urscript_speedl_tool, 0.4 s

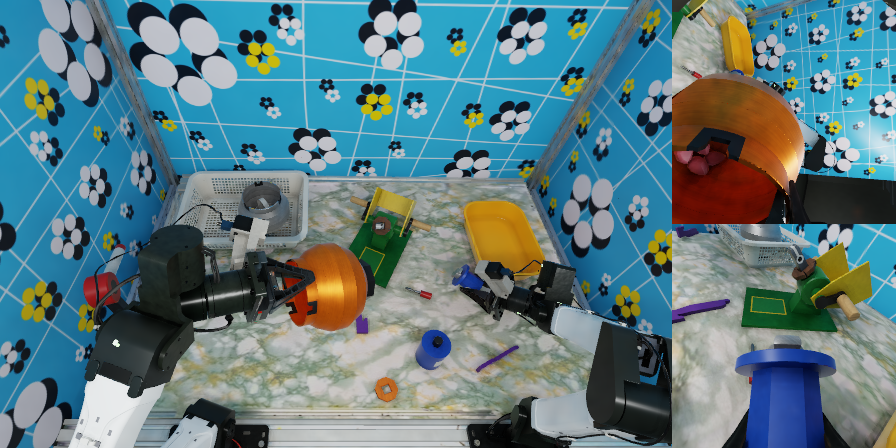R 329 777 444, -74 38 55, 53 -18 83, 36. L -34 480 281, 90 24 35, 29 -95 -8, 4. Camera 876, 2 78 62, 100 -2 0

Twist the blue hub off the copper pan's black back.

speedl(in_tool([-0.105, 0.011, -0.003, -0.09, -0.14, 0.24]), a=5) # right
rq_move(255) # right
speedl(in_tool([-0.018, 0.071, 0.030, -0.02, -0.22, 0.04]), a=5) # left
rq_move(255) # left
